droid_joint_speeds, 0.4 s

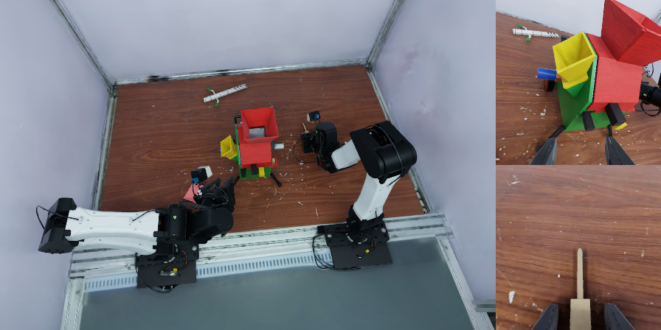R joints 14 103 27 40 5 4, 388 -223 13, 81 11 -57, 12 -99 -1, 35. L joints -92 48 29 -24 -63 -64, 142 99 185, 88 -36 -31, -23 -89 39, 37. Camera -199 45 936, 46 -2 -89, -9 -100 -2

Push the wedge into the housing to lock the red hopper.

[-0.01, 0.00, 0.00, 0.01, -0.03, -0.01, 1.00, 0.00, 0.00, 0.00, 0.00, 0.00, 0.00, 0.57]
